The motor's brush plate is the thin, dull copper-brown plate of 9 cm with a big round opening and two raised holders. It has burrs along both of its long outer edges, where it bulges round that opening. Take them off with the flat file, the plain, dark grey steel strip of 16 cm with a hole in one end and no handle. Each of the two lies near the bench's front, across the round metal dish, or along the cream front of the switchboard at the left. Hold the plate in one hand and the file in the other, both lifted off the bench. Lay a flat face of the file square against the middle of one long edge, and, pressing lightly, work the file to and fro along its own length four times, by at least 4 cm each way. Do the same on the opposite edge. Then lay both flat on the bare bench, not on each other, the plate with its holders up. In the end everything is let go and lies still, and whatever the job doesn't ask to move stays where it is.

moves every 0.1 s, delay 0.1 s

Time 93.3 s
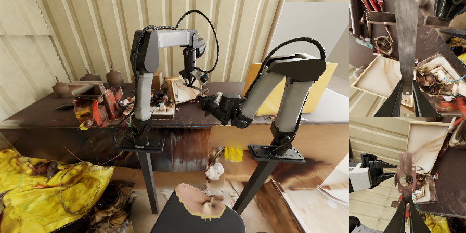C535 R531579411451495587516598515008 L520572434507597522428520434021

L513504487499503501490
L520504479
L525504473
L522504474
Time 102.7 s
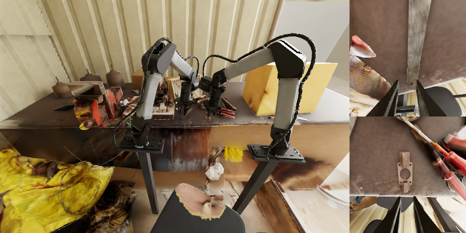C535 R554610414498599516600501508025 L511615425490599489584503446034

R536444483 L475432486500501495500
R532459486 L480447486499502496500
R521478490 L491466488498502497500
R512489493 L498478491498502497500
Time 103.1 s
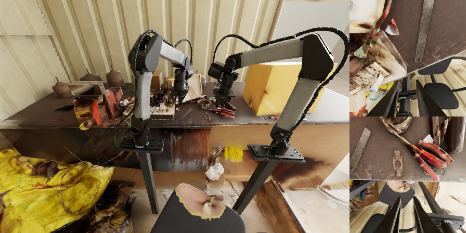C535 R563594410497598518600502507025 L503598423491599490585502447034

R507493497 L503482495500502496500
R504493499 L505482498501501495500
R503493501 L507482500502501494500
R503492501502499502500 L507482500502501494500
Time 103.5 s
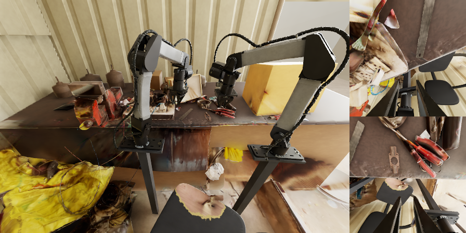C535 R564593409499599516600500508025 L501597421489599488584503446034

R502493501502499502500 L507485500502501494500
R501494500 L505489499501501495500
R500498500 L503496498
L502500498
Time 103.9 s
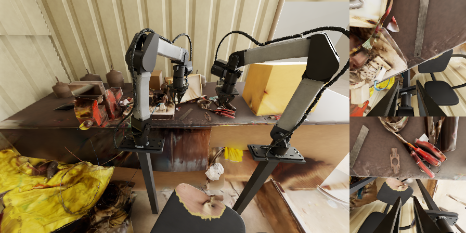C535 R565591409497598518600501509025 L502593422493599491584501445034

hold
hold
hold
hold
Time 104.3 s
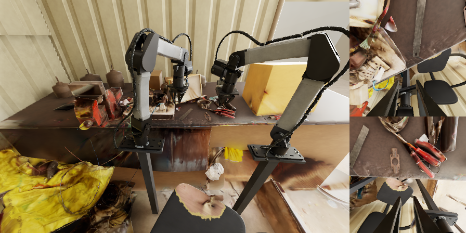C535 R565591409497598518600501509025 L503593421494599490584499445034

hold
hold
hold
hold
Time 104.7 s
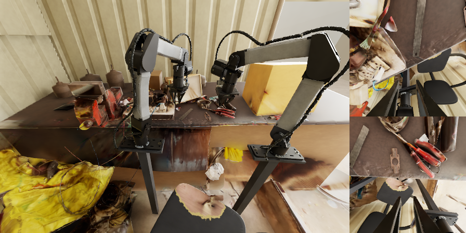C535 R565591409497598518600501509025 L503593421494599490584499445034

hold
hold
hold
hold
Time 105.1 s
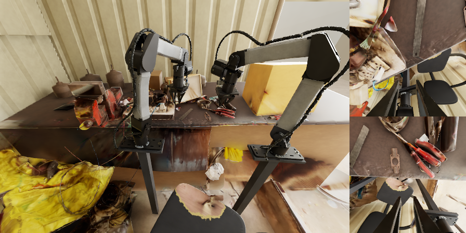C535 R565591409497598518600501509025 L503593421494599490584499445034

hold
hold
hold
hold
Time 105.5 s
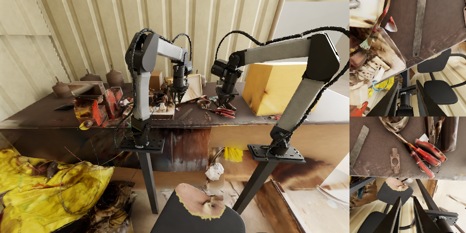C535 R565591409497598518600501509025 L503593421494599490584499445034

done
